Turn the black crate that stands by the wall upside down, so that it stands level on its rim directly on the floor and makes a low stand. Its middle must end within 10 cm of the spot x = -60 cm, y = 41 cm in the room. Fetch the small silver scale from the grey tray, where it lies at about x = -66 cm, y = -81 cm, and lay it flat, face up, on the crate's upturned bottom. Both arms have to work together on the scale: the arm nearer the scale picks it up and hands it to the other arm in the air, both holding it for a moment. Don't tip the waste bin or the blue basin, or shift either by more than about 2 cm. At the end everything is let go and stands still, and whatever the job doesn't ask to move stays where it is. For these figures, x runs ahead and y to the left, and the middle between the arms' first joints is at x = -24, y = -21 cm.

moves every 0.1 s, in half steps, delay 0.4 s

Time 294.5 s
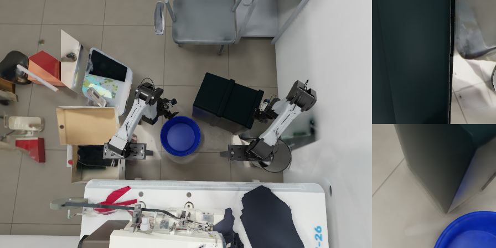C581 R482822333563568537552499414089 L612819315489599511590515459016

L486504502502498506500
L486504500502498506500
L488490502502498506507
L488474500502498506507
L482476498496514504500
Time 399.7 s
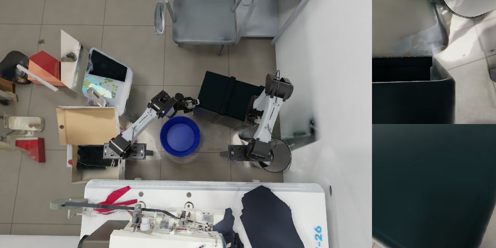C581 R520831340582552523520512403052 L607819309528595489466499406000

R570422494512514484500 L492516504506494514500
R564428490512514484500 L490516504506494514500
R560432486510512486500 L488516504506494514500
R558436486510512488500 L488516504504494516500
R556438486508512488500 L488516504504494516500
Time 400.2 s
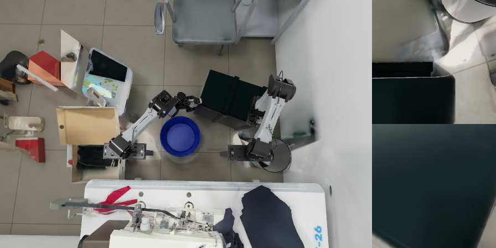C581 R524826341584548523518515403052 L610819308530595489465500406000

R556440484508512488500 L488516504506494514500
R556442484508510488500 L488516504506494516500
R554444482508510488500 L488516504506494516500
R552446482508508490500 L488516504506494514500
R548450482506508492500 L490516504506494514500
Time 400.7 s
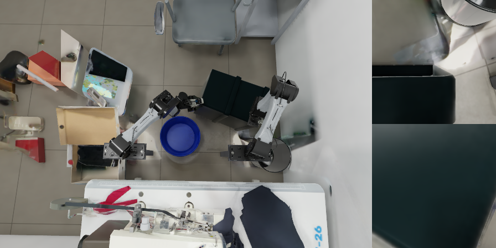C581 R527823341585547523518516403052 L612819307530595489465500406000

R546454482506508492500 L490516504504494512500
R544456480506508492500 L490516502504496512500
R542458480504506492500 L492516502504496510500
R542460480504506494500 L496516502504496508500
R542462478504506494500 L496516502504496508500
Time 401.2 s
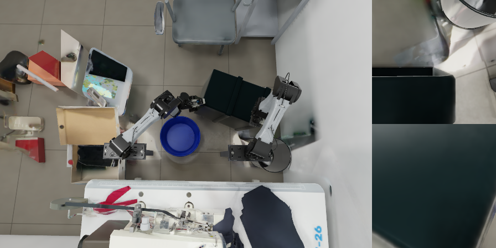C581 R529821340585546524517517403052 L614819307530595489465500406000

R542462478504506494500 L498516502504496508500
R540466478504506494500 L500516500504496506500
R538468478504506494500 L502516500502496506500
R536470478502506496500 L502516500502496506500
R534472476502504496500 L504516500502496504500
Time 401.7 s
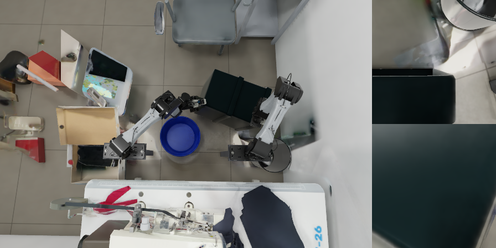C581 R531820340585547524518518403052 L616819306530595489465500406000

R534474476 L504516500502496504500
R530478478502504498500 L506516500
R528480478 L506516500502496502500
R528482476500502500500 L506516500
R524484478 L508516500
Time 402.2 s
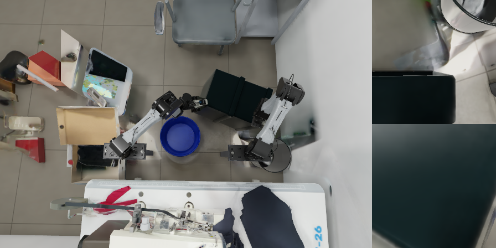C581 R533818339585546525518520404052 L618819306530595488465500406000

R522488478 L508516500502496502500
R520490478500500502500 L508516500
R516494478 L510516500
R516496478 L510516500502498502500
R512498480498498504500 L510516500
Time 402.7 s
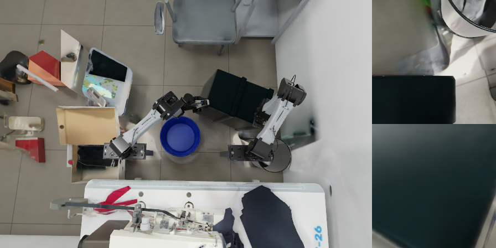C581 R535816338585546525517521404052 L620820305532594488466500406000

R510502480498496504500 L510516500502498500500
R508504480496496504500 L510516500
R504506482496496504500 L506516500
R500508484496496506500 L504514502
R498512484496496506500 L502514502
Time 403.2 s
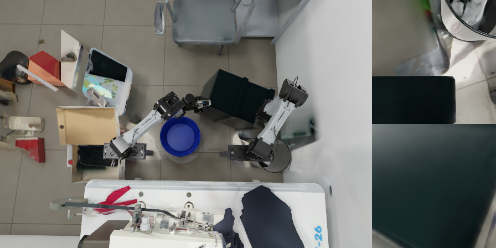C581 R538814337586545525516522404052 L623820304532594488466500406000

R498512484496496506500 L500514502
R498512484496496504500 L500514502
R496512486496496504500 L500514502
R496512488 L498516502
R496512488 L498516502
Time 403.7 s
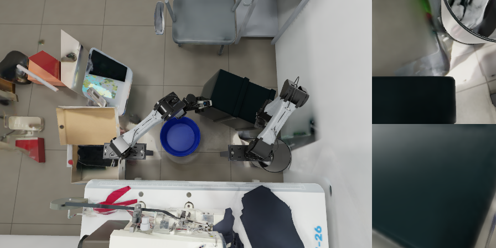C581 R539814337586545525516523404052 L624820304533594488466500406000

R496512488 L498516502
R496512488 L498516502
R496512488 L498516502
R496512488 L498516502
R496512488 L496516502
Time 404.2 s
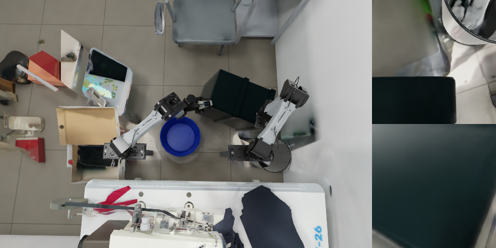C581 R539813337585546526517523404052 L624820304534593488466500406000

R496512488 L496516502
R496512488 L496516502
R500508486498500502500 L502516502502496508500
R506504484498502500500 L506516504504496512500
R512500482 L508516504504496512500
R512500482 L506516502504496512500
R514500482 L504516500504494512500
R516500482498502502500 L506516500504494512500
R518498482 L506516500504494514500
R520498482500502502500 L506516500504494514500
R522500482 L508516500504494514500
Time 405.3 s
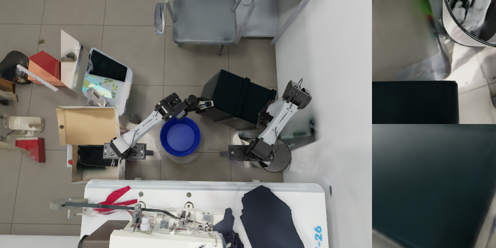C581 R541812336585545526517523404052 L627820304532594488466500406000

R524500482500504502500 L506516498504494514500
R526500482 L508516498504494514500
R528498482500504500500 L508518498506494514500
R532498482 L508518498506494514500
R536498480502504502500 L508518496504494514500
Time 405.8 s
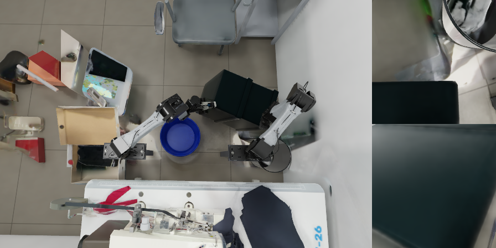C581 R545810334586545526516525405052 L630821303530595488466499406000

R538498482 L506520494504492514500
R538498480502504502500 L506520492504492514500
R538502480 L504520490502492514500
R536504480502502502500 L502520490502492514500
R536506480 L502520492502492514500
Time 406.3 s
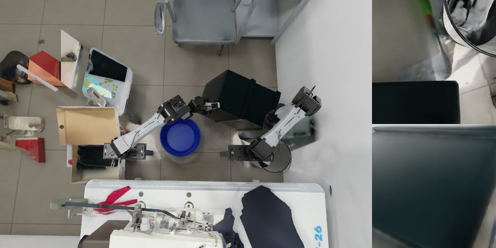C581 R550806333587543525514526405052 L635822302526596490465500406000

R534508480502502504500 L500520488502492516500
R532512480 L500522486502492516500
R528516482500502506500 L498522484500492514500
R526520482500502508500 L500522484500492514500
R524522482500500508500 L498520484500492514500
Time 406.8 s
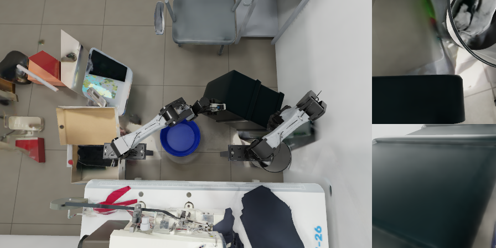C581 R559802330588541523512529405052 L642823301523597492465501406000

R520526482502500508500 L500520482500492514500
R518530482502500508500 L500520482498494512500
R518534482502500508500 L496508482498494512500
R518536482502500508500 L492494484498494510500
R520538484502500508500 L492478484498494510500
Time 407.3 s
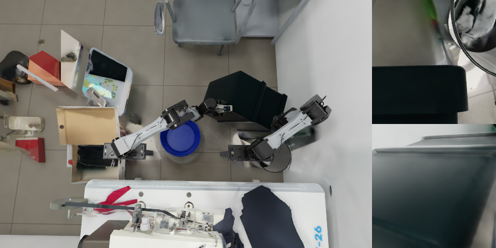C581 R568797327590539521509530405052 L648825300519598494465501406000

R518544486504500510500 L494464486498494510500
R518550488504498510508 L498450490500494508500
R510564492504496512500 L510438496
R500580498502494514500 L518434498
R488594504500492516500 L526434500500498496500
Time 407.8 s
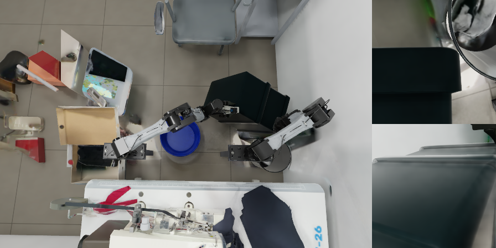C581 R578792323590539519506532405052 L649825298514599494466499406000

R470606510498490518500 L528444498500500494500
R456620520496486522508 L526450498500500492500
R442634534496484524500 L520462494498500494500
R436636540496482524500 L518470492496498494500
R434634538496482524508 L522474494496498492500
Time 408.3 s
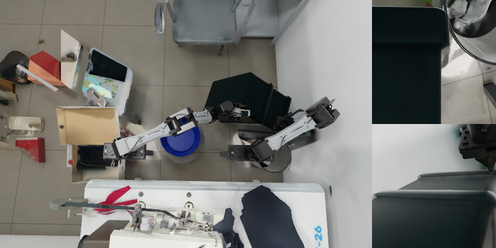C581 R592782317593533514501537407050 L647817298507600496468498405000

R432632538494482524500 L524476494496498492500
R434630538494482524500 L524476494496500492500
R434630538494482524508 L524474494498500492500
R444620530496484522500 L522472494498500492500
R458592528498486518500 L516474494496500494500
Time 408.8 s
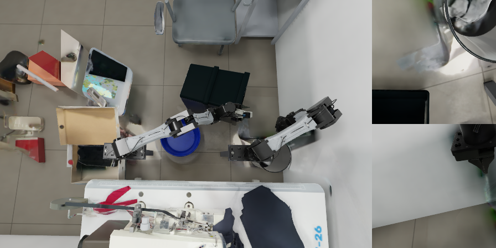C581 R594782316594532513500537407047 L647815298506600496468499405000

R476556524500490510508 L508482494
R496522518502492502500 L502484494
R502514514502494502500 L498484494
R494528510500494504508 L500486494
R488540504500496506500 L502488496
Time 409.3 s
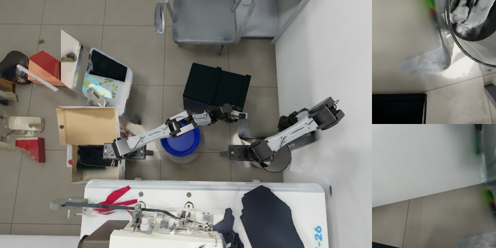C581 R588796317590541515500535406045 L650810298509600497468500405000

R484546502498496508500 L502490496
R482546502498496508508 L500492496
R482540504498496506500 L500494496
R484538504500496506500 L500496496
R482538504500496506508 L500498496
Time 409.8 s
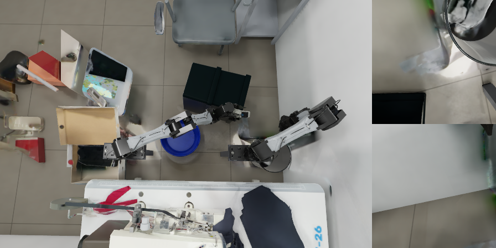C581 R591792319591538517502537407042 L650808298509600496468499405000

R482540504498496506500 L500498496
R482536502498496506500
R488524502498498504508
R496508502
hold
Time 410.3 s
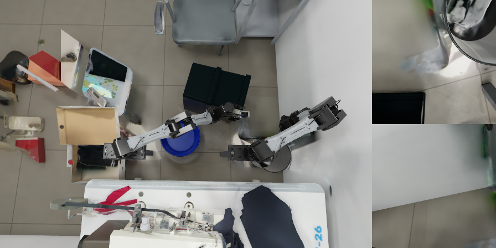C581 R591793319590539517502537407040 L650807297509600496468499405000

R500500500500500500508
hold
hold
R500500500500500500508
hold
